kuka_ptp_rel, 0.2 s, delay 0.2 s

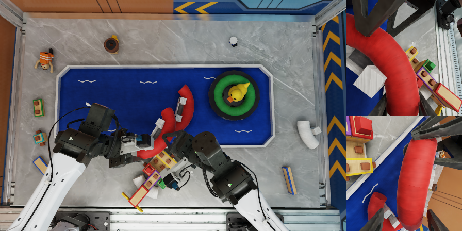R joints 37 86 58 -17 -22 -98, 289 -8 153, 30 69 -66, 45 51 73, 58. L joints -21 97 75 -64 43 58, 254 86 143, -20 -66 -73, -95 -6 32, 41. Camera 301 -10 860, 10 -1 -100, 1 -100 1

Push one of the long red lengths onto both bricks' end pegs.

R: PTP_REL {A1 0.22, A2 1.04, A3 0.79, A4 0.47, A5 0.26, A6 0.23}
R: GRIP(58.3)
L: GRIP(0.0)
